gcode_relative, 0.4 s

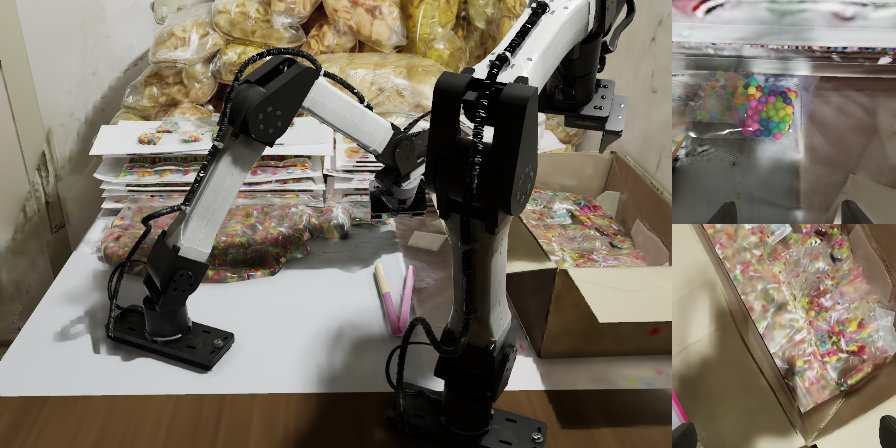R 275 -277 319, 48 -2 -88, -2 -100 2, 94. L 449 22 61, 62 28 -73, 45 -89 3, 53. Camera -629 -319 642, 81 35 -48, 40 -92 0

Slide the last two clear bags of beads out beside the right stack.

T2 G91 G1 X0.0 Y-2.1 Z-1.0 A0.1 B-0.1 C-0.4 S53.8
